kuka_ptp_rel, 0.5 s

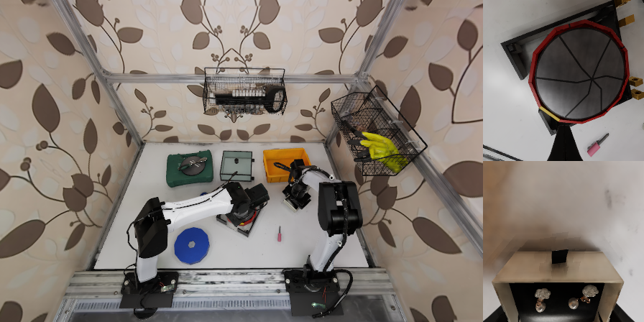R joints 2 106 67 -49 1 52, 327 -292 22, 2 -1 -100, -76 -65 0, 73. L joints -63 112 95 -66 -14 -102, 221 -35 119, 26 0 -97, 63 -76 16, 0. Camera -121 -35 885, 63 -1 -78, -1 -100 0

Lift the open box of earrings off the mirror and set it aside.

R: PTP_REL {A1 0.01, A2 0.00, A3 0.00, A4 0.08, A5 0.03, A6 0.00}
R: GRIP(92.3)
L: PTP_REL {A1 0.28, A2 1.20, A3 -6.56, A4 7.24, A5 0.14, A6 -0.15}
